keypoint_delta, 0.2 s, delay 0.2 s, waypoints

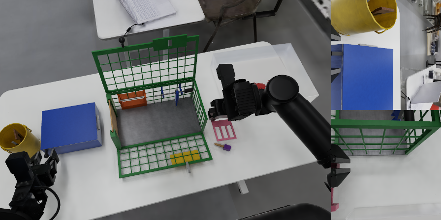R 170 782 393, -20 96 21, 97 16 17, 8. L -397 796 252, -17 51 85, 98 0 20, 42. Camera 863, 0 88 47, 100 0 0

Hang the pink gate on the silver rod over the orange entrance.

R501480496512503502496500499 L503492485505499501496499500
